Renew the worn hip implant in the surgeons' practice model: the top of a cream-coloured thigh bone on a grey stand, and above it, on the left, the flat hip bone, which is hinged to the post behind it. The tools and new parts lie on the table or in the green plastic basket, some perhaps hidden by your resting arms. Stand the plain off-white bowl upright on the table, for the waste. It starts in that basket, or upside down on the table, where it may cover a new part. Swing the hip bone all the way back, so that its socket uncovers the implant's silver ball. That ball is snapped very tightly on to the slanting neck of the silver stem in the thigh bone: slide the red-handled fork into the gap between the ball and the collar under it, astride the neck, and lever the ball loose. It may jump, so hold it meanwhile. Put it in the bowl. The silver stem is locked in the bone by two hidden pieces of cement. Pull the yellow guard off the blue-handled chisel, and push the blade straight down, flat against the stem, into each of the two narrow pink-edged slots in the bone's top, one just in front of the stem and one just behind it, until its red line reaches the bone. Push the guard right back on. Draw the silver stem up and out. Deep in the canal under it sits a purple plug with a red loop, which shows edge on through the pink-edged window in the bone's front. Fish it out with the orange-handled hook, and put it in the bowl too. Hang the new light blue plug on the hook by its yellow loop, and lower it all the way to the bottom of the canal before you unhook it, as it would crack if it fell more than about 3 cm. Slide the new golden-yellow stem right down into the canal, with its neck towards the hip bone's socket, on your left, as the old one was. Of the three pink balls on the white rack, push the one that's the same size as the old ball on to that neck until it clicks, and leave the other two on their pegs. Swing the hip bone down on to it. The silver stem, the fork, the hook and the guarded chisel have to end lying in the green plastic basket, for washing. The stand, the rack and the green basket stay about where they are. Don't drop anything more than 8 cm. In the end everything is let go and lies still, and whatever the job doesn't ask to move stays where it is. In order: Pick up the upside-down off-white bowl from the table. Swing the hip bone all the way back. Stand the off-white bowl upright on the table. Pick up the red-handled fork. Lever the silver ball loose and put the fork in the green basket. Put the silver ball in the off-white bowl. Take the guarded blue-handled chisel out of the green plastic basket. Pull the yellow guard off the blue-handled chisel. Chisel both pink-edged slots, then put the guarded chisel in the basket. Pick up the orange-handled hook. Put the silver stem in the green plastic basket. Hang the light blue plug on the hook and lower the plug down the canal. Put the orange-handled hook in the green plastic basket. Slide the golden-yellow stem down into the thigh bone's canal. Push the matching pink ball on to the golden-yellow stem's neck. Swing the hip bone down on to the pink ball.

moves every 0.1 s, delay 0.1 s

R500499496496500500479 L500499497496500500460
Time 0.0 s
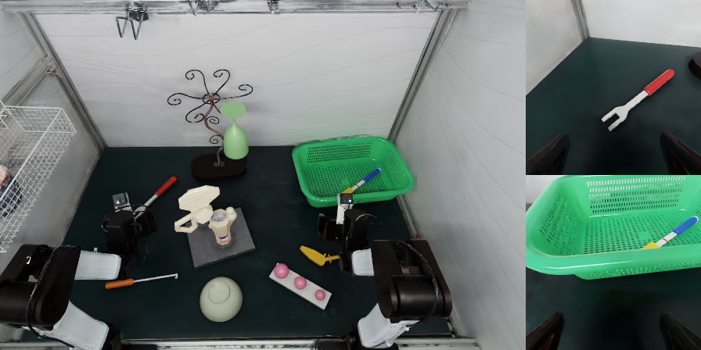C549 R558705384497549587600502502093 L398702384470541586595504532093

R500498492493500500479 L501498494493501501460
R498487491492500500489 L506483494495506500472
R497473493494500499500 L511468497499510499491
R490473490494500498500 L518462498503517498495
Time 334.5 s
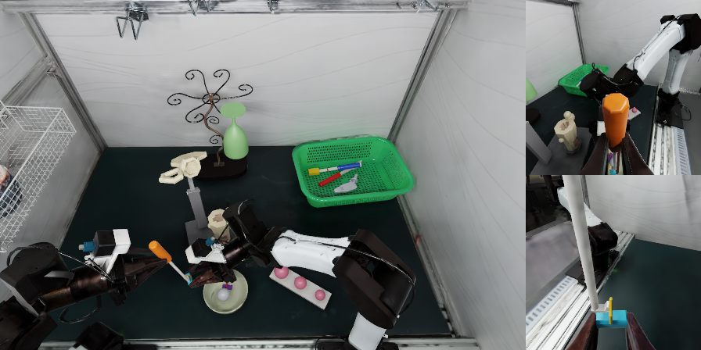C549 R458677321415531458456500590027 L453638317590514542543500410016

R506498498
R505498497
R504497498
R502497498 L500499502
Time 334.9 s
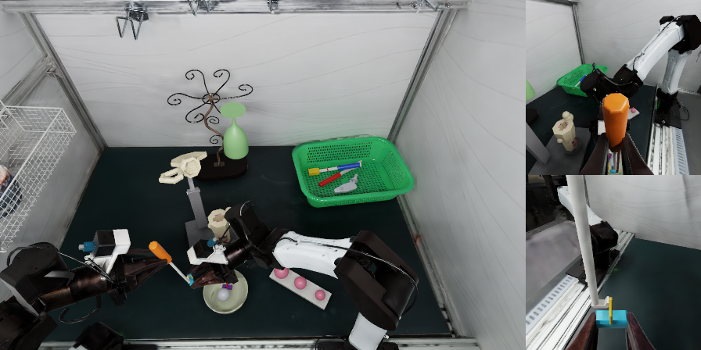C549 R459678321414531459457500590027 L453638317590514541542499409015

R501497499 L500499502
R500498498 L499499502
R500498498 L499500502
R500498498 L499500502
R500499498
R500499498 L499500502
R500499498
hold
R500499498
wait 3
R500499499499499500490
R499499500
R498497501
R496496503499500499490
R495494502
R493492501499499500490
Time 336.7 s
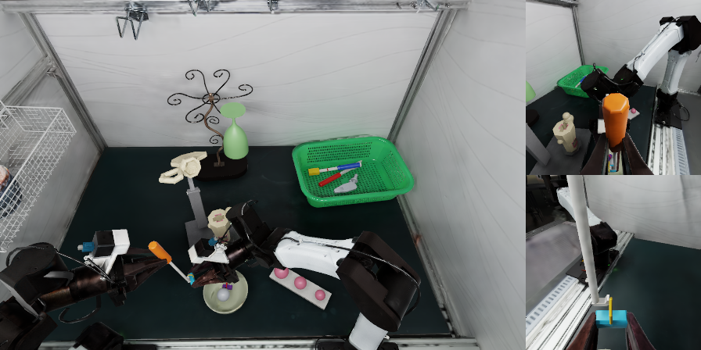C549 R459677322414531459458501591027 L453637317590513541542500409015

R493492500
R494494500
R495496499
R496498501 L502500497498502499490
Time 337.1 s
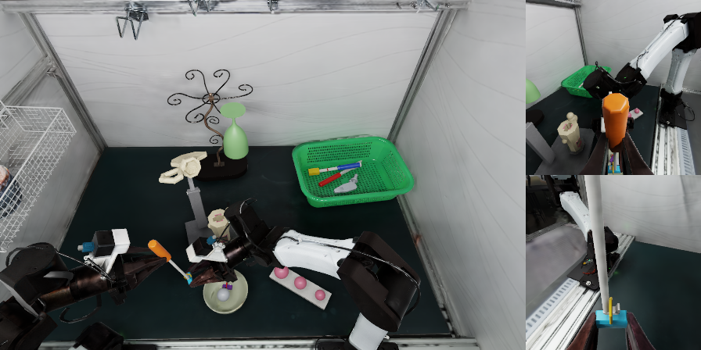C549 R459675321414530458456500590027 L453637318589513543544502410015

R497498500 L502500498498502499490
R498498498 L502500498498502499490
R499498497 L502500498498502499490
R499499496 L501500498
R500501495
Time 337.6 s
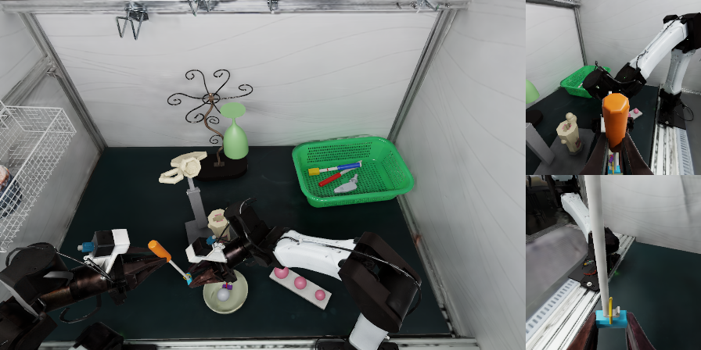C549 R459674320414529458456500590027 L453637317590513542543501410015

R501503495
R501503496
R500504497 L500502502
R499504499 L499502503
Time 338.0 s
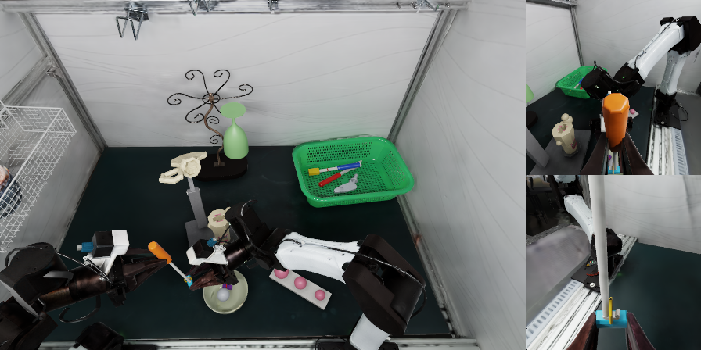C549 R460674318415529457455501590027 L454637316591513540540500409015

R499504500 L499502503
R498504500 L499502503
R498504500 L499502503
R499504500 L499502503
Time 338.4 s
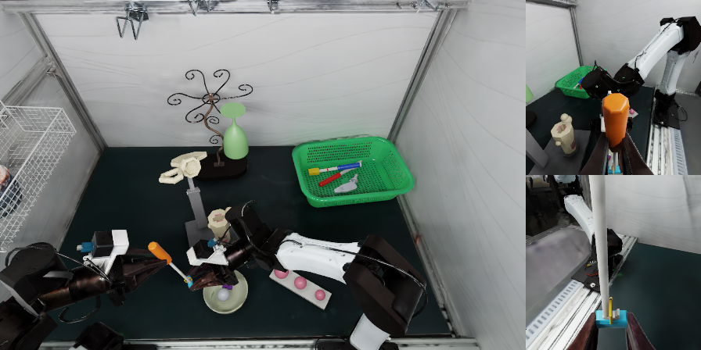C549 R460674318414529457456501590027 L454637316591513540540499409015

R499503500 L499501503
R499502500 L500501503
L500500502
hold
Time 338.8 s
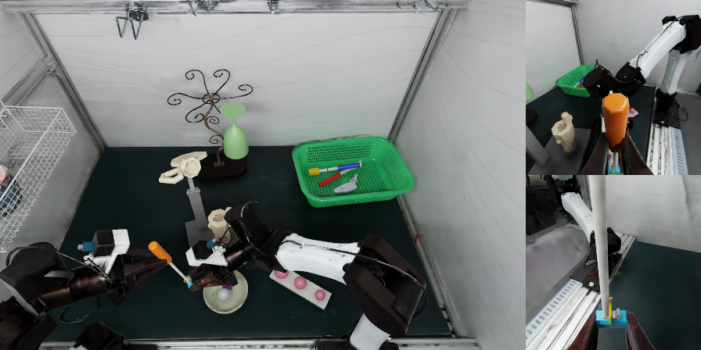C549 R459674319414530459457501590027 L453637317590514541541499409015

hold
hold
hold
hold
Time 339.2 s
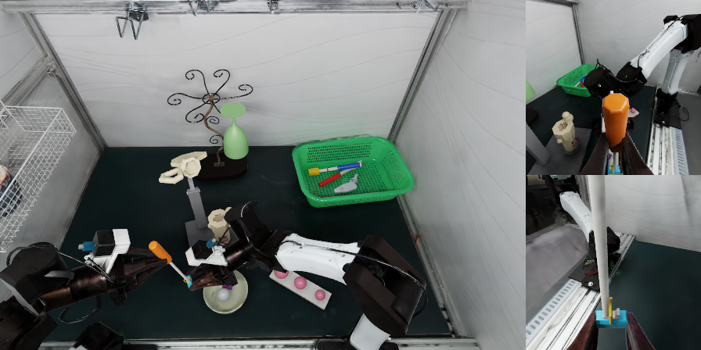C549 R459675319414531459458501591027 L453638317590514541542499409015

hold
R501501500
R501502501
R501504501
R502506502500499501490
R502508502
R502509502500500500490
R503509502
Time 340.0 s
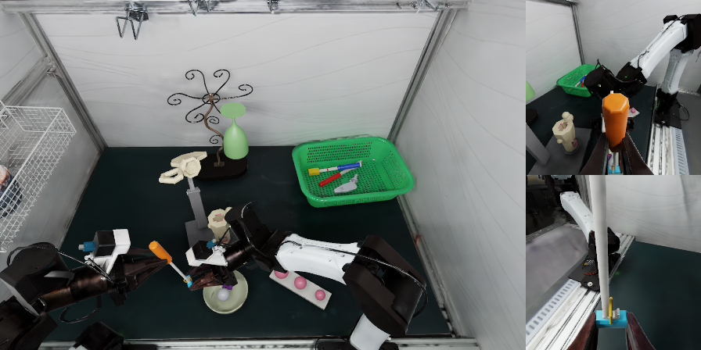C549 R459675319414530460458500591027 L454638317590514541542499409015

R503509502
R503509502
R503509502
R503509502
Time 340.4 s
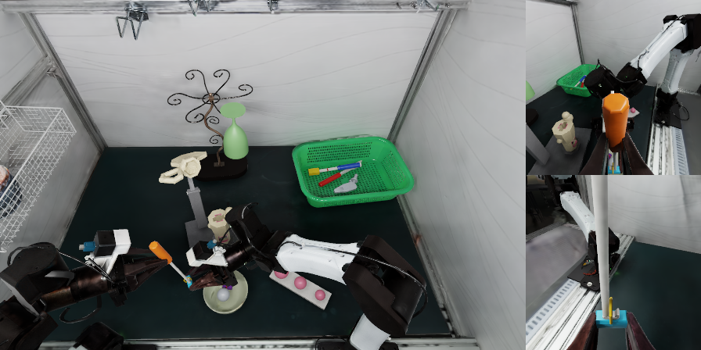C549 R459675319413530460458499591027 L454638317590514541542499409015

R502508501
R502507501
R501506500
R501505500
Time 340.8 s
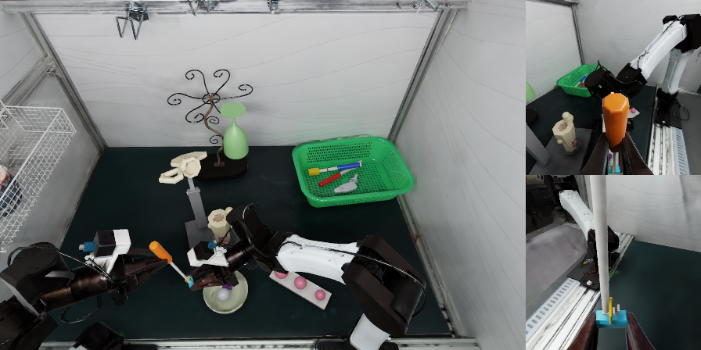C549 R460676319414530460458500591027 L454638317590514541542500409015

R501503500
hold
hold
hold
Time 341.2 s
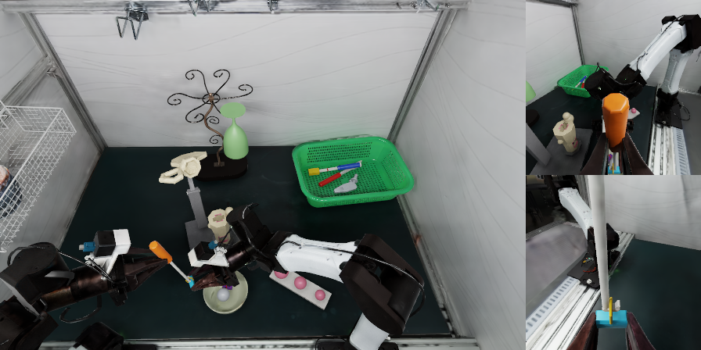C549 R460677320414531460458500591027 L454638317590514541542500409015

hold
R500500499499499500528
R500500499499499500528
R499499499499499500524
R497498505502503500500 L502504493495504500490
R496497507503504501500 L503506490493506500490
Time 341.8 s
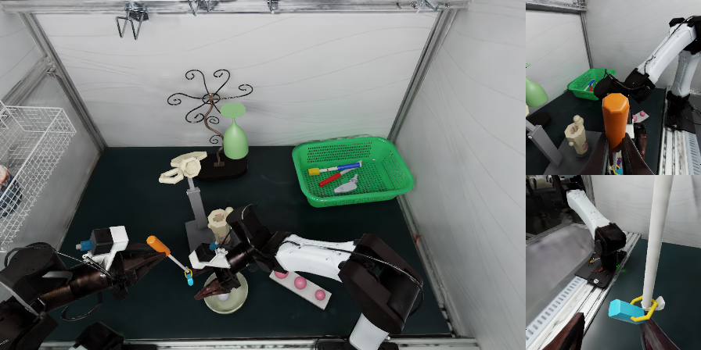C549 R461677317416530455454504589054 L452636320588511547547505412015

R496497508503504501500 L503506491493505500490
R496498508503504501500 L503506491494505500490
R497497507503503501500 L503505492495504500490
R498498505502502500500 L502503495496503500490
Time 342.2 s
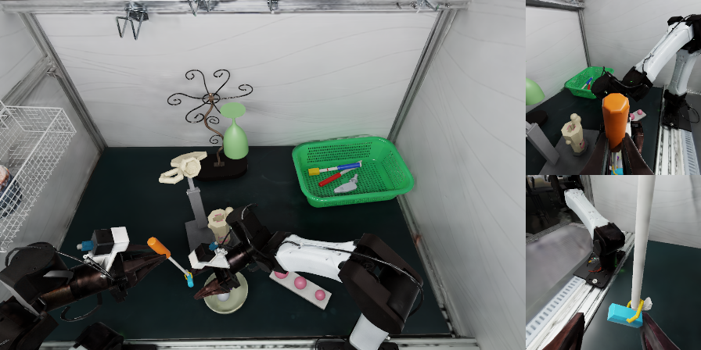C549 R460677318415530457455502590054 L453637318589513544545502411016

R500498503 L501501497
R505497502 L501499498
R509497502500499500500 L501498499
R519495504499498499500 L500497500
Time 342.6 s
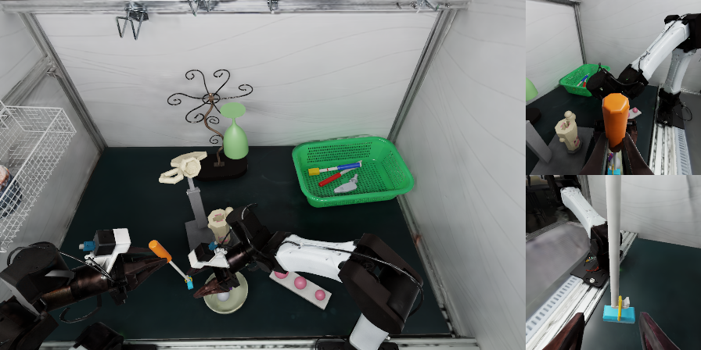C549 R460678319415531458456502590054 L453638318589514543543500410016

R528493506 L500497501
R535493514500499499500 L499495505501496500490
R537493519502500500500 L498494509500494500490
R528494513502499500500 L497495510500493500490
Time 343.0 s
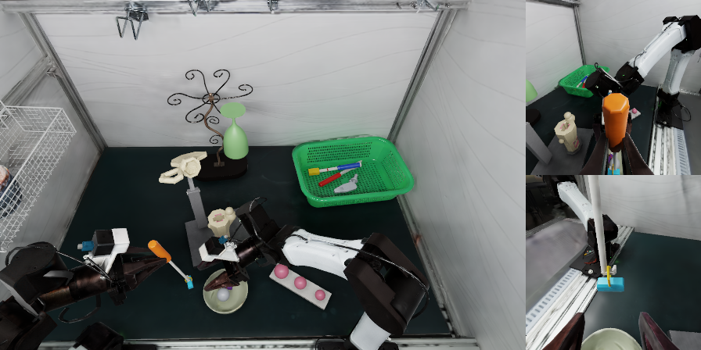C549 R469679325414534461460504592054 L453636317590514542543500410016

R524497516501501499500 L496495514500490500490
R523500519500503499500 L497496516500488500490
R524503526500505499500 L497494519500486500490
R519501520499503499500 L496494518501487500490
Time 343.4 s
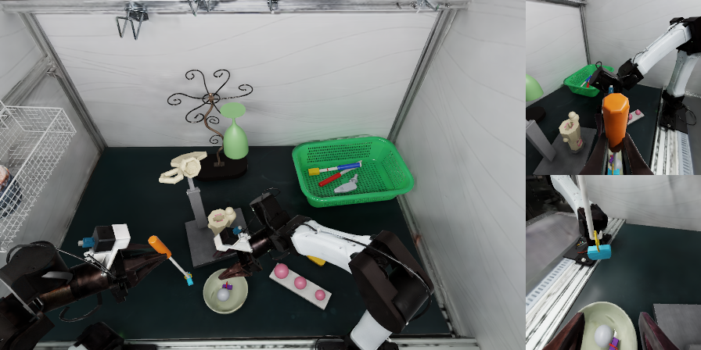C549 R476681334413538468467503594054 L454636319587515547548499412016

R518503519497503499500 L496493520501485499490
R521506521495504498500 L498493519502485499490
R527509526493506497500 L500492519502485499490
R522506520493504498500 L497491519502486498490
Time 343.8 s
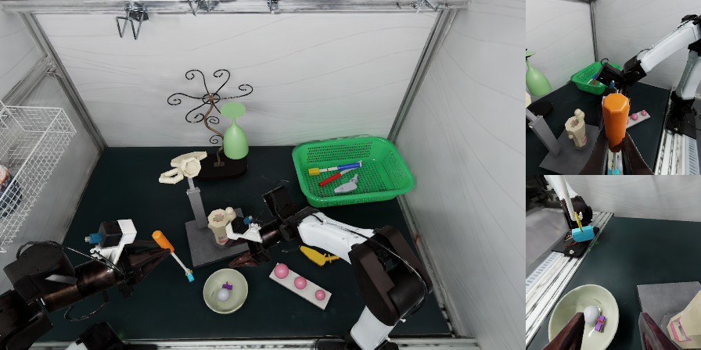C549 R481683341412540474473504596054 L454636321583517553554499416016

R519502520494502498500 L497490521502484498490
R519499523494501498500 L498489521502484497490
R521499530494502498500 L502489519502485497490
R519500521494502499500 L499490519502486497490
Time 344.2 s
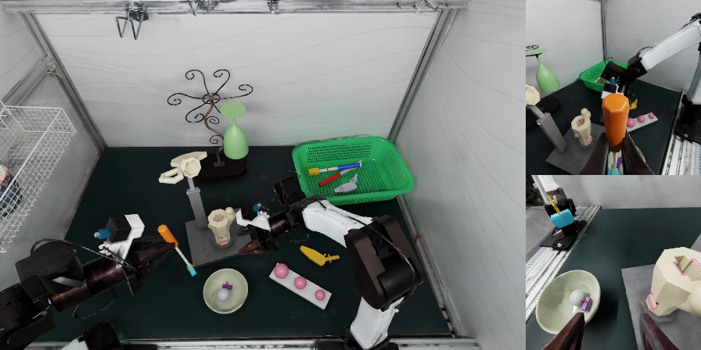C549 R486685352412543478480508598054 L456636325578519560561499421016

R514500519495500498500 L498489521502484497490
R509499522496498498500 L499487522502482497490
R507498532498498498500 L502486523501481497490
R507501531499499497500 L500487528501476497490
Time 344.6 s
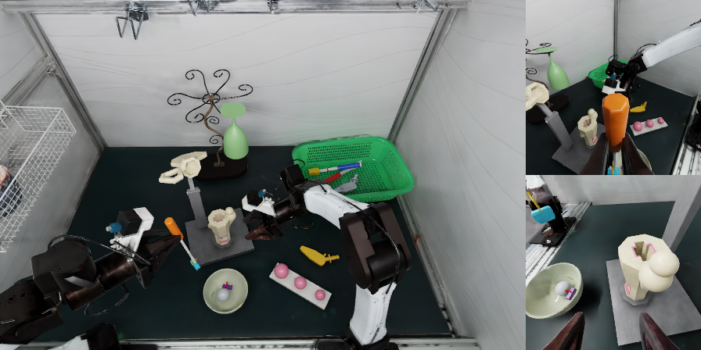C549 R489685365413545481482507598054 L459636329570521568570499429016

R507503524499498497500 L495487534501471496490
R504503512498498497500 L493486535501468495490
R503502505497498498500 L491484535501467495490
R505501498496499499500 L493484534501467495490
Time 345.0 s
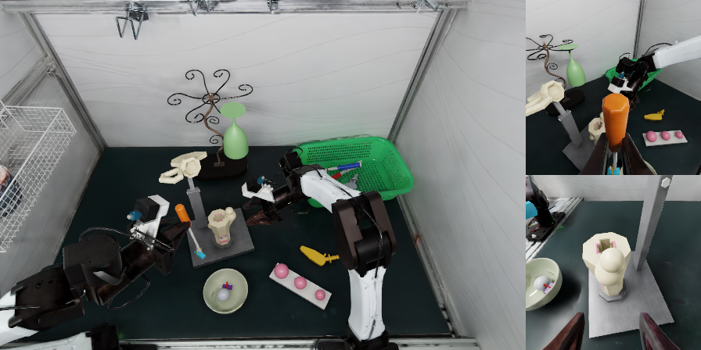C549 R489686372414548481481505598054 L461635338552523582585500447016

R505500497496499500500 L494486534501468496490
R504500497496500500500 L495489533500468497490
R504500498496500500500 L495491532500468498490
R504500498496500500500 L494492531500468499490
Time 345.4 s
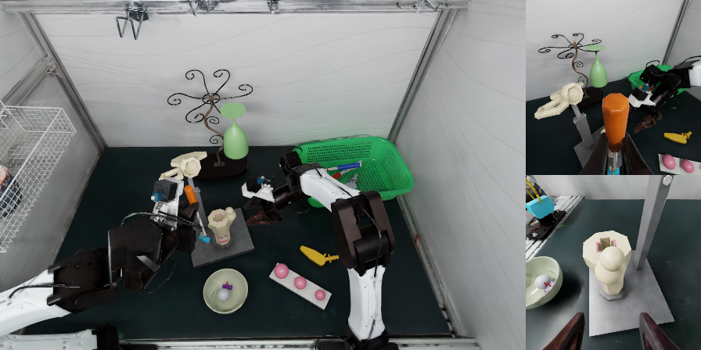C549 R489686372415548481481505598054 L465633348527525593596499472016

R504500498496500500500 L492494529499468500490
R503500498 L491495529499468501490
R502500498 L492497528499469503490
R500499498 L489499528499470504490
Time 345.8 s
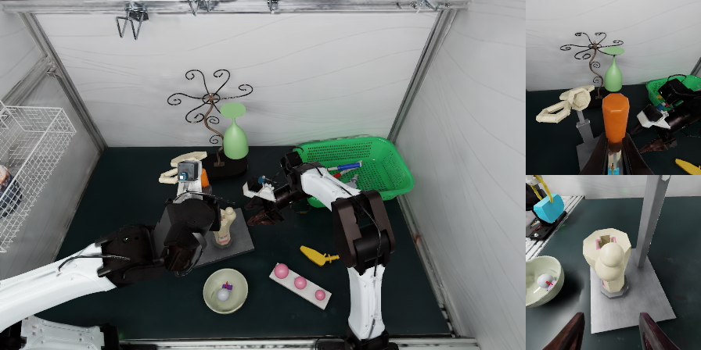C549 R491687372415549480481508598054 L471631357504528596600498497015

R499498499 L487500527499470505490
R499498500 L486500523499473505490
R499498500 L486500520499475506490
L486504514500480506490
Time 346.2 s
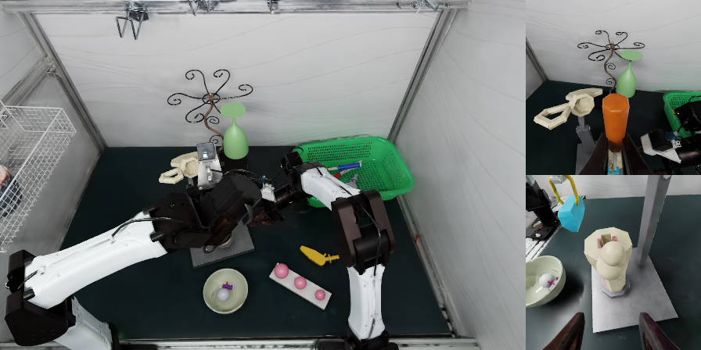C549 R491686372415549479481509598054 L474630366482532593598496520016

L486506510501485506490
L484506505502489507490
L484506503503492507490
L485505503503494506490
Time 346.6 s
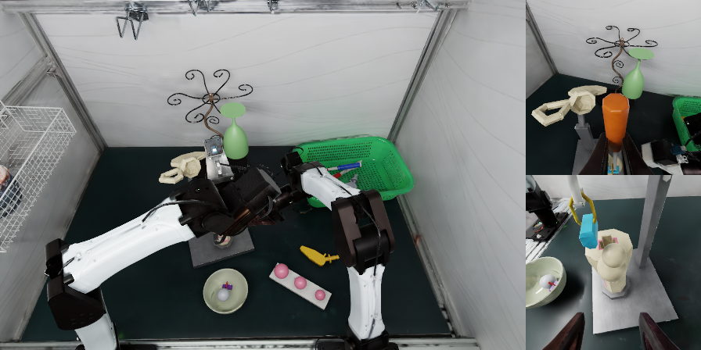C549 R490686372415548479481509598054 L475633369475533591596496528016

L486507503503494506490
L486506503503495507490
L486505502503495506490
L486505502503495506490
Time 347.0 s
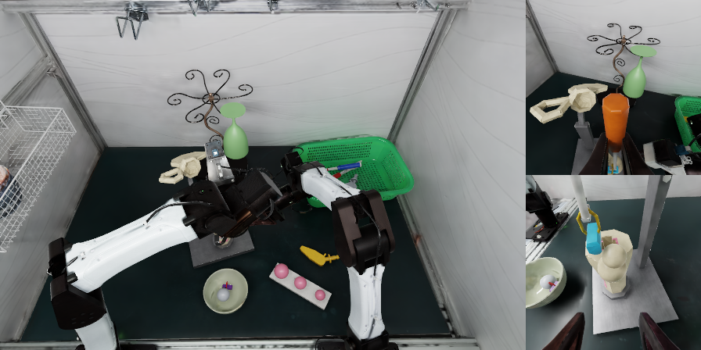C549 R490686372415548479481509598054 L475636369474533591596496529016

L485504501503495506490
L484502501503495507490
L483500501503495507490
L483498501504496506490
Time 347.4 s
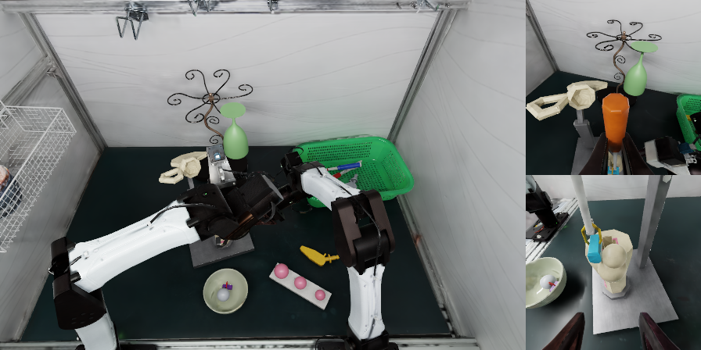C549 R490686372415548479481509598054 L475638369474534590596497529016

L484497501504496506490
L483495501504495506490
L483492501504495506490
L483491500504495506490
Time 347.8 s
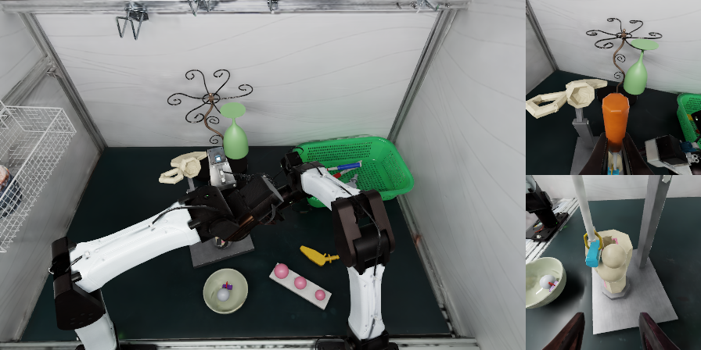C549 R490686372415548479481509598054 L475639369473533590596497529016

L484492500503496506490
L488495499502497505490
L492497499501499503490
L497501499
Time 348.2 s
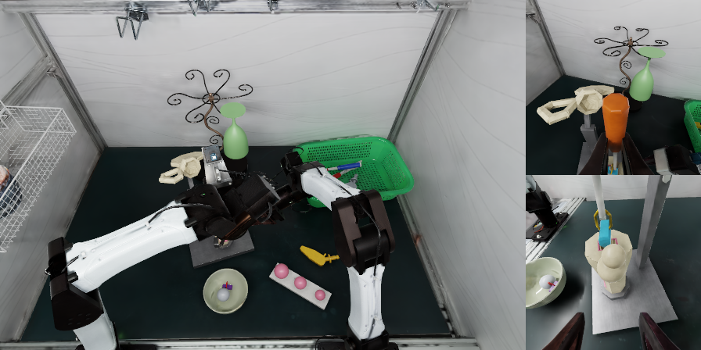C549 R490686372415548479481509598054 L471636369469529590594499533016

L500503500
L502502500
L502502500
L502501500
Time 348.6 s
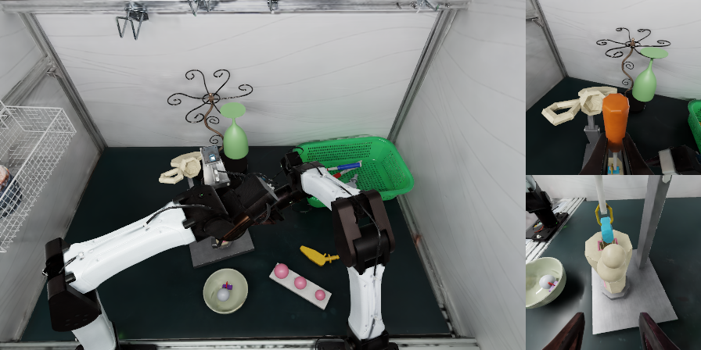C549 R490686372415548479481509598054 L471637369468529590594501533016

L502501500
L502501500
L502501500
L502501500
L502501500
L502501500
L503502500
L504503500
L504506499
L504508498500501499490
L504511499
L503511499
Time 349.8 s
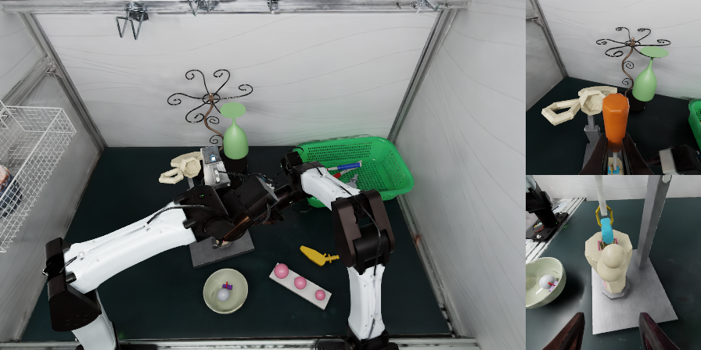C549 R490686372415548479481509598054 L471639369468529590594502533016

L502507500
L501505500
L500506499
L500505499
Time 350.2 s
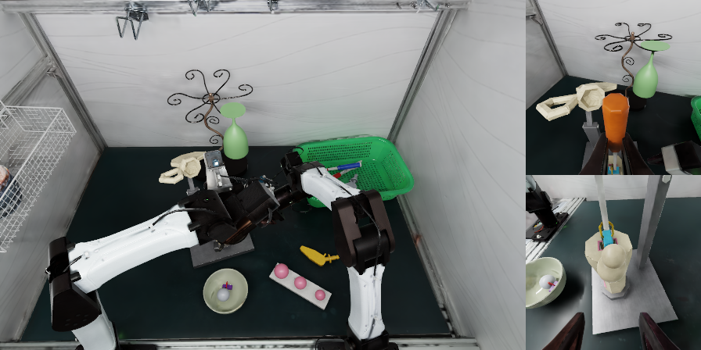C549 R490686372415548479481509598054 L471641369468529590594503533016

L499503498
L499501498500501498490
L499500498
L500498498
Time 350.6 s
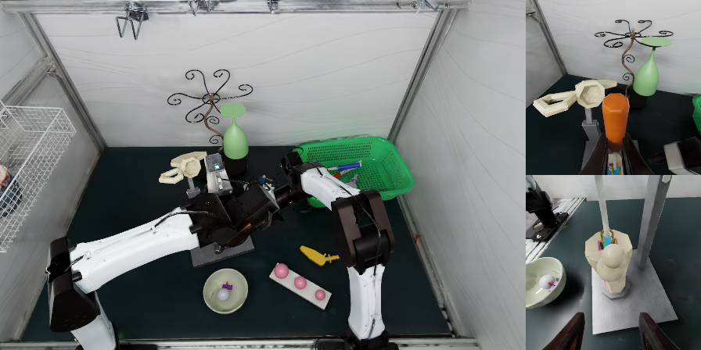C549 R490686372415548479481509598054 L471643369468529590594503533016

L500499498
L500499499
hold
hold
hold
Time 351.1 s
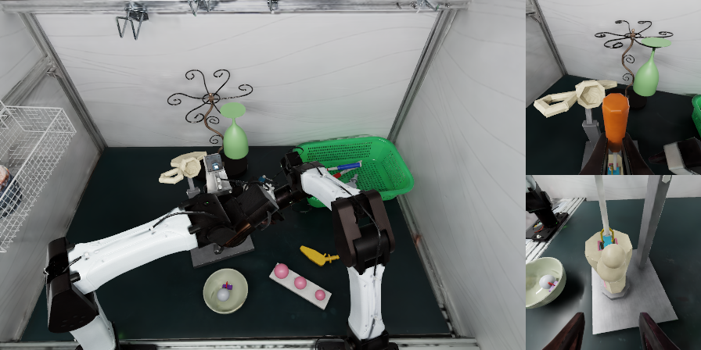C549 R490686372415548479481509598054 L471643369468529590595502532016

hold
hold
hold
hold
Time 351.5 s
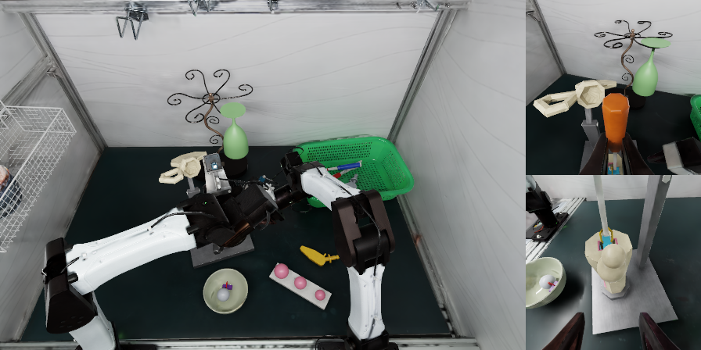C549 R490686372415548479481509598054 L471643369469529590595501532016

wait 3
L501501500501499499490
L502503500502499498490
L502507500
L502511500502499498490
L502513500503499498490
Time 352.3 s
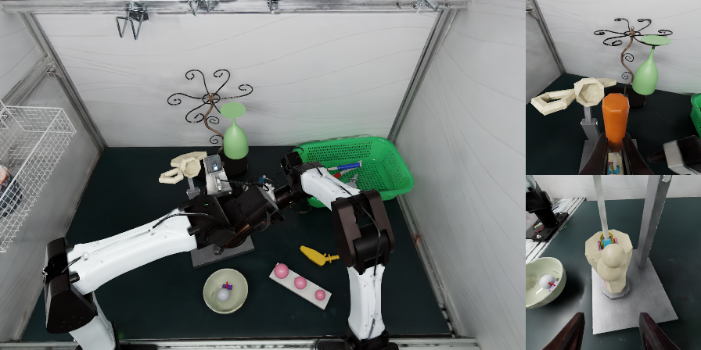C549 R490686372415548479481509598054 L471646369469530590595502532016

L502514500503499497490
L501515500503499497490
L500515501503499497490
L499515501503499497490
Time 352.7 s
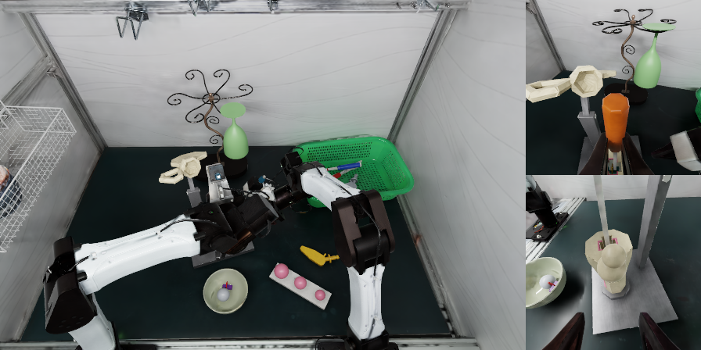C549 R490686372415548479481509598054 L471653369469530590595503532016

L499515501503498497490
L499508502503498497490
L499507502503498497490
L499508502503499498490
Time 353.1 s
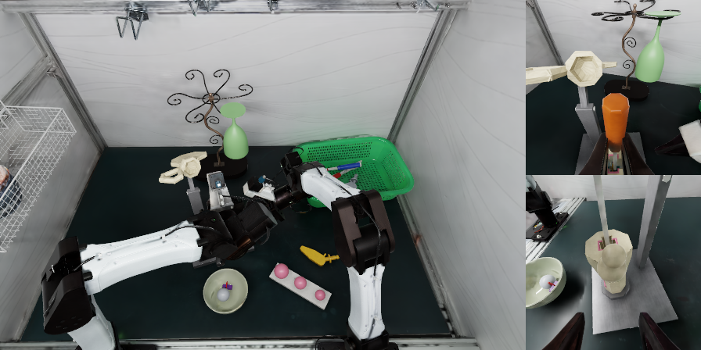C549 R490686372415548479481509598054 L471658369469530590595502532016

L499508501503499498490
L500506501503499498490
L501502501503499498490
L500503501502499498490
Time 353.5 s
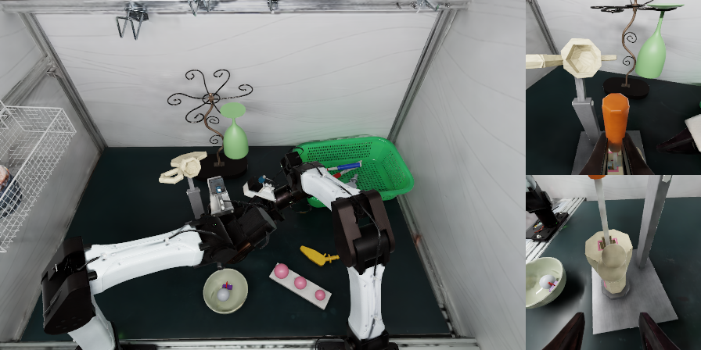C549 R490686372415548479481509598054 L471662369469530590595501532016

L499503500
L498504500
L498505500501499501490
L498503500
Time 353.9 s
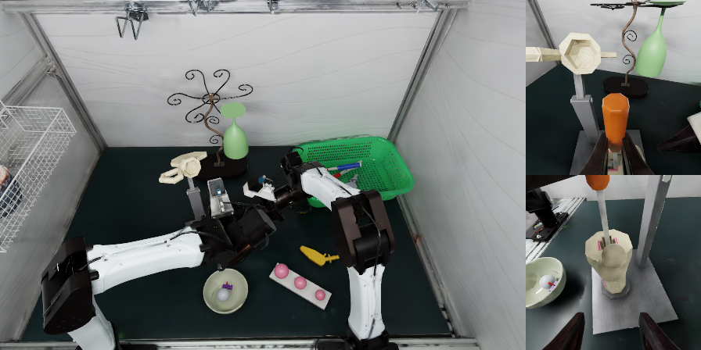C549 R490686372415548479481509598054 L471663369469530590595501532016

hold
hold
hold
L500500501502499499490
L500501501
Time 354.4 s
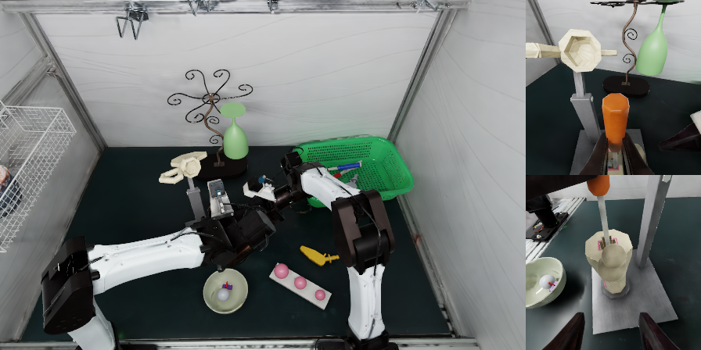C549 R490686372415548479481509598054 L471664369469530590595501532016

L500504502
L499507502
L499508502
L499509502
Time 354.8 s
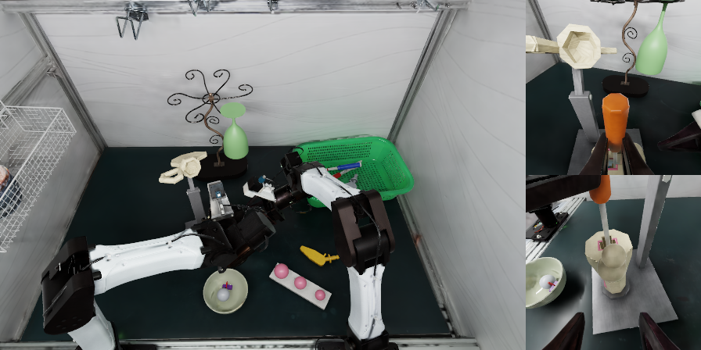C549 R490686372415548479481509598054 L471666369470529591595500532016

L499507502
L499507502
L498507502
L498507502
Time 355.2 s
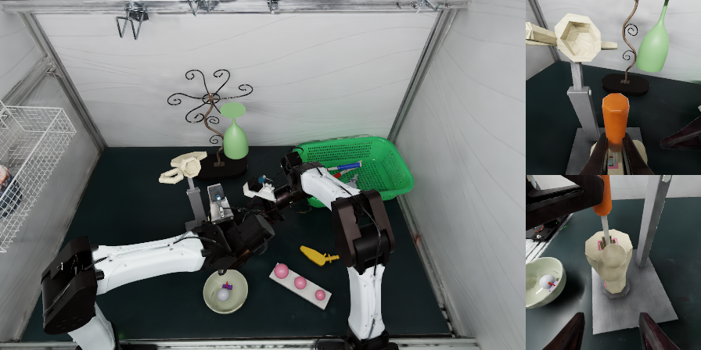C549 R490686372415548479481509598054 L471668369470529591595499532016

L498506502
L498506502
L498504502
L498503502
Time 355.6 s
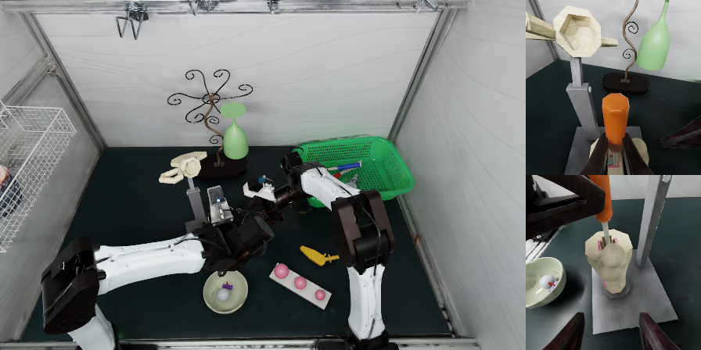C549 R490686372415548479481509598054 L470670369470529591595499532016

L498502502
L498502502
L498502502500499503490
L498502502500499503490
